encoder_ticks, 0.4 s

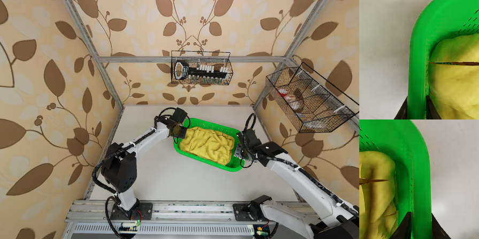R joints 20 66 54 -56 19 39, 255 -268 142, 43 -18 -89, -37 -93 0, 22. L joints -33 104 87 -44 -3 -13, 382 67 137, 42 -20 -89, -34 -94 5, 21. Camera -46 62 792, 63 1 -77, 1 -100 -1
2279,2804,2661,1408,2259,2491,22,1669,3232,3032,1543,2011,1901,21

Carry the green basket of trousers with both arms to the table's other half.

2190,2785,2534,1561,2226,2380,0,1624,3278,3005,1620,1956,1877,0
